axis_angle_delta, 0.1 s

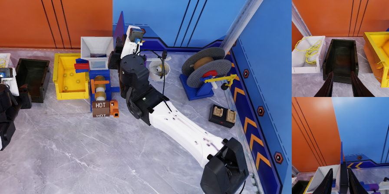R 498 -42 346, 100 7 -1, 6 -98 -20, 31. L 460 315 141, 90 4 -44, 4 -100 -2, 36. Camera 6 2 847, 50 -16 -85, -9 -99 14

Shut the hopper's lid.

right position: 0.1 0.1 -0.2; rotation: -0.87 0.30 0.40 0.2; gripper: 3.1
left rotation: 0.01 0.52 -0.86 0.1; gripper: 3.6
